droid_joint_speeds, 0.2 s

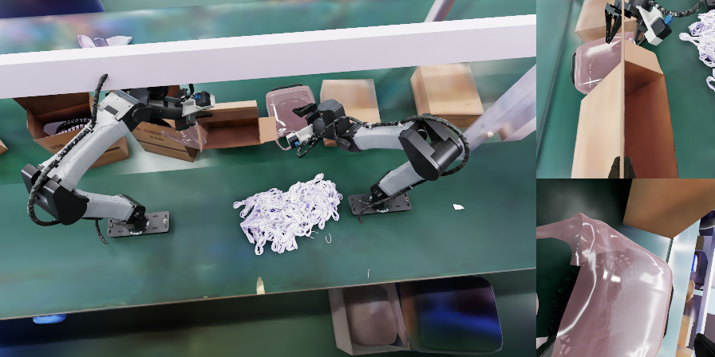R joints 38 81 29 17 -4 -84, 290 -162 99, 61 55 -57, 51 27 81, 93. L joints -38 74 73 -44 29 48, 227 122 285, 20 -76 -62, -95 -1 -30, 2. Camera -306 -7 1048, 39 -3 -92, -9 -100 -1

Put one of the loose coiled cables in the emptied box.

[-0.36, -0.44, 0.29, -1.32, -0.57, -0.19, 0.00, 0.00, 0.00, 0.00, 0.00, 0.00, 0.00, 1.00]
